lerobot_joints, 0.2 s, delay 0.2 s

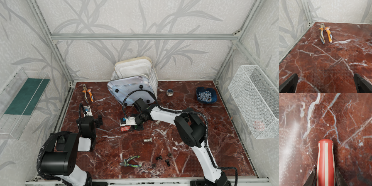R joints 42 133 95 -28 -28 -55, 333 106 15, -5 60 -80, 97 20 10, 27. L joints -2 91 20 48 -18 -2, 377 345 86, 88 28 -38, 27 -96 -7, 93. Camera -119 48 904, 64 -1 -77, -1 -100 0
{"right_j1.pos": 42.4, "right_j2.pos": 133.3, "right_j3.pos": 95.5, "right_j4.pos": -27.6, "right_j5.pos": -28.0, "right_j6.pos": -55.3, "right_grip.pos": 29, "left_j1.pos": -1.8, "left_j2.pos": 90.9, "left_j3.pos": 19.9, "left_j4.pos": 47.7, "left_j5.pos": -17.7, "left_j6.pos": -2.4, "left_grip.pos": 100}

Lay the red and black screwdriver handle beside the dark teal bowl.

{"right_j1.pos": 41.6, "right_j2.pos": 126.1, "right_j3.pos": 93.4, "right_j4.pos": -31.2, "right_j5.pos": -23.4, "right_j6.pos": -46.2, "right_grip.pos": 0, "left_j1.pos": -1.8, "left_j2.pos": 90.9, "left_j3.pos": 19.9, "left_j4.pos": 47.7, "left_j5.pos": -17.7, "left_j6.pos": -2.4, "left_grip.pos": 100}
